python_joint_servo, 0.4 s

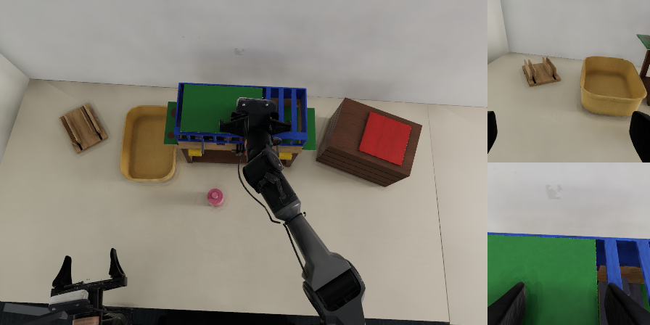R joints 33 121 -117 -35 41 48, 544 -31 271, 83 11 -55, 9 -99 -6, 60. L joints 12 -1 0 2 19 -3, 174 332 189, 95 21 -22, 21 -98 2, 99. Camera 195 -3 1002, 28 -2 -96, 5 -100 3
right.servo_j([0.577, 2.118, -2.047, -0.608, 0.707, 0.834])
right.gripper.move(0.060)
left.servo_j([0.205, -0.018, 0.004, 0.026, 0.324, -0.044])
left.gripper.move(0.099)

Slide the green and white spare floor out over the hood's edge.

right.servo_j([0.650, 2.245, -2.272, -0.598, 0.836, 0.820])
